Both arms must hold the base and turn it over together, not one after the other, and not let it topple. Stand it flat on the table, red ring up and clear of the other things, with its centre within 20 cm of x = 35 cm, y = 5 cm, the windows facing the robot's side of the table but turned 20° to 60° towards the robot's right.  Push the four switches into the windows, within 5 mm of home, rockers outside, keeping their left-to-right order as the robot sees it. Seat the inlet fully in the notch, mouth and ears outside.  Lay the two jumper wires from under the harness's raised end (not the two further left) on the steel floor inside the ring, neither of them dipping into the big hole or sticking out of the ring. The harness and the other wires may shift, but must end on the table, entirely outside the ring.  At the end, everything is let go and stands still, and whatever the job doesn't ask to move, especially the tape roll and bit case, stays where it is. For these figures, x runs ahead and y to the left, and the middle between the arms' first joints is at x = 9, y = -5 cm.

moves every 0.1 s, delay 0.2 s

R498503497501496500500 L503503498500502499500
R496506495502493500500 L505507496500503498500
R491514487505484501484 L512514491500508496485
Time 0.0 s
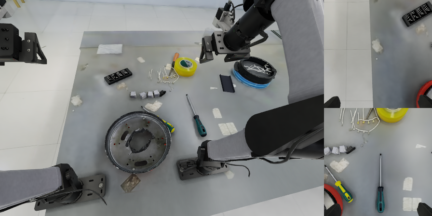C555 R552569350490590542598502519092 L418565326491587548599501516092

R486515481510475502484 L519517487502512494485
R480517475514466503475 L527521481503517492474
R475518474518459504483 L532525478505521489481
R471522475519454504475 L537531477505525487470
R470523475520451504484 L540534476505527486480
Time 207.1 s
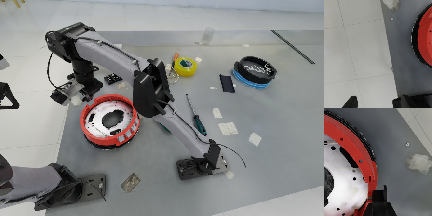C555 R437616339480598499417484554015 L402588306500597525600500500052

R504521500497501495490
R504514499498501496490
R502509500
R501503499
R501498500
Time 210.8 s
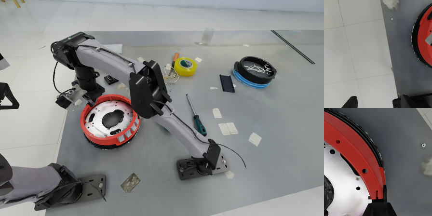C555 R439624339485599495418491556015 L402588306500597525600500500052

R498503502
R498503502
R498503502
R498503502
R498503502
R499503501
R499503501
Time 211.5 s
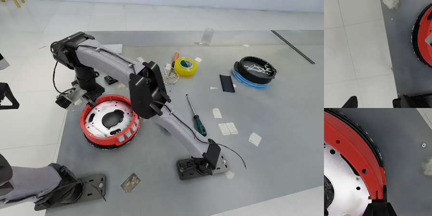C555 R439624339486599495418491556015 L402588306500597525600500500052

R499502501
R499503501
R499502501
R499502501
R500502501
R499502501
R500502501
R500502500
R500500501
R499499501501499501490
hold
R501498499
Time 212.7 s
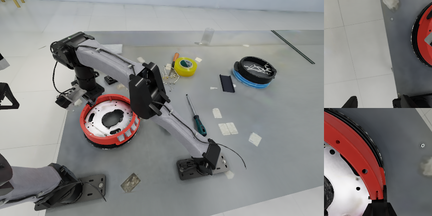C555 R438624339485599495417490555015 L402588306500597525600500500052

R502498499
R502498499
R502498499
R502498499
R502498499
R502498499
R502498499
R502498499
R502497499500500500516
R502495499500500500516
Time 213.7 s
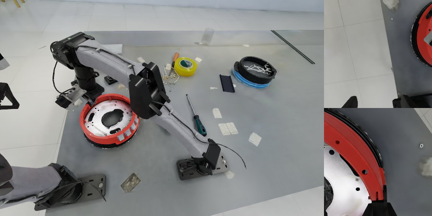C555 R438624339485599495417490555015 L402588306500597525600500500052

R502495499500500500513
R501492498
R501492497
R501491497
R501489497
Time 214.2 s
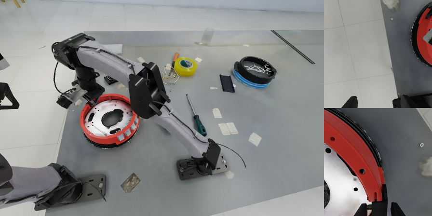C555 R438625340485599495417489554030 L402588306500597525600500500052

R501487497
R501483497501501502500
R502480496
R503475496501502502500
R502467496502502504500
R504461498503502506500
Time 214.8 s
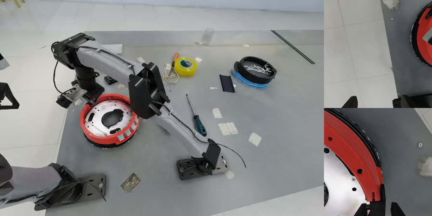C555 R437625340484599496417489554030 L402588306500597525600500500052

R505455499503502507500
R507446504505502509500
R507438511506503511500
R509442514506502511500
R510450513505501509500
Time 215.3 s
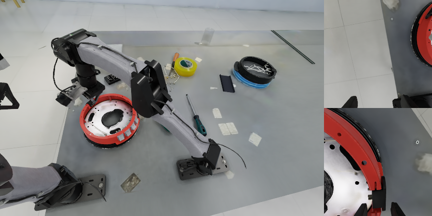C555 R439620341482598497417487555030 L402588306500597525600500500052

R509456509504501508500
R507460505504500507500
R505461500503500507500
R505461500503500507500
R505461501503500507500
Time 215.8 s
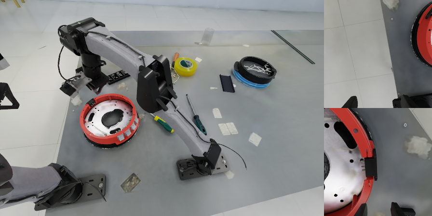C555 R442615347478598500419482556030 L402588306500597525600500500052

R506463502503500506500
R506463502503500506500
R505463500503500506500
R505467497502500505500
R504469494502500505500
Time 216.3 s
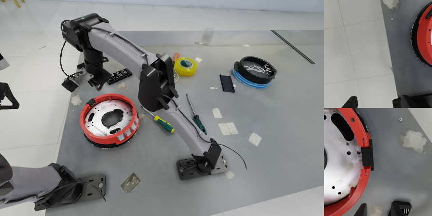C555 R443613350477597502419479556030 L402588306500597525600500500052

R504469494502500505500
R504469494502500505500
R501468495502500506500
R501470496502500506500
R500479496501500504500
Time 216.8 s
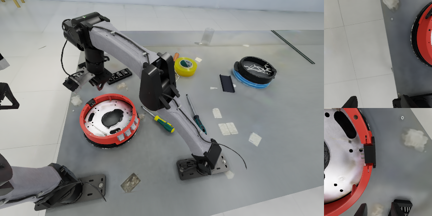C555 R444611350476597502419479555030 L402588306500597525600500500052

R500490496
R500500497
R500502497
R500502497
R500502498
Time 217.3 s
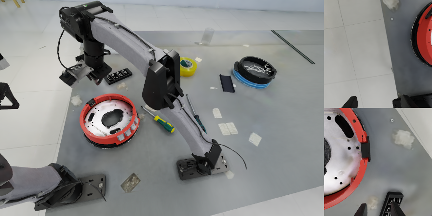C555 R444604350472596505420474554030 L402588306500597525600500500052

R499502499
hold
R499502500
R499504500
R499505501
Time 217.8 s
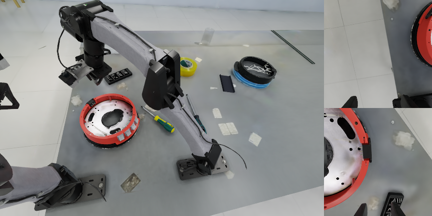C555 R444603349471596504420474555030 L402588306500597525600500500052

R499505501
R500504501
R500505500
R500506500
R500506500
R500505500
R500505500
R500505500
R500505501
R500505500
R500505500
R500502500
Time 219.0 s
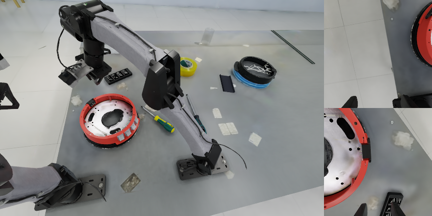C555 R444603350471596504420473554030 L402588306500597525600500500052

hold
R499498501
R498498501
R498498501
R499498501
R499496502
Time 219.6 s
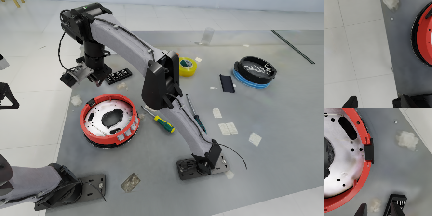C555 R444605349473596503420476555030 L402588306500597525600500500052

done
